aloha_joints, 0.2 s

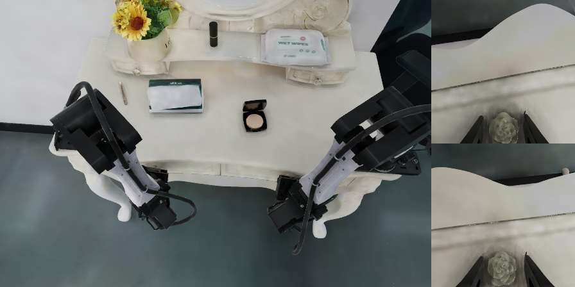R joints 124 124 45 -28 35 -47, -41 -171 62, 60 14 -79, -1 99 17, 42. L joints -130 130 48 -44 -25 47, -39 234 60, 67 13 -73, 0 99 17, 42. Camera -384 0 908, 47 6 -88, 9 -100 -1
[-2.262, 2.268, 0.839, -0.769, -0.444, 0.812, 0.46, 2.172, 2.157, 0.780, -0.481, 0.614, -0.826, 0.46]

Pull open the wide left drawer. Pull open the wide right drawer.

[-2.260, 2.262, 0.834, -0.769, -0.444, 0.813, 0.39, 2.172, 2.158, 0.774, -0.481, 0.619, -0.824, 0.39]
